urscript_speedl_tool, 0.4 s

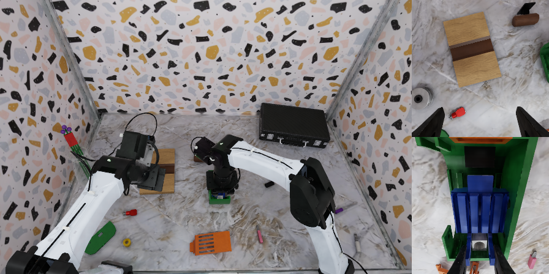R 74 770 422, 2 100 0, 100 -2 5, 30. L -166 681 425, 9 86 51, 99 0 -17, 88. Camera 848, 2 75 66, 100 -3 0

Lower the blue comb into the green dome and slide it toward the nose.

speedl(in_tool([0.001, -0.002, 0.025, 0.00, 0.00, 0.00]), a=5) # right
rq_move(255) # right
speedl(in_tool([0.000, 0.000, 0.000, 0.00, 0.00, 0.00]), a=5) # left
rq_move(28) # left
